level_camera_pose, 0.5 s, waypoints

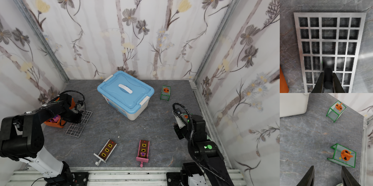R 224 632 308, -6 64 76, 88 -33 34, 45. L -413 773 386, 2 99 17, 97 2 -24, 16. Camera 803, 0 77 63, 100 -1 0
R556658327494564576588467534045 L397693346502599517597502476016

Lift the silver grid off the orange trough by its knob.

L397694347504598517597500476000
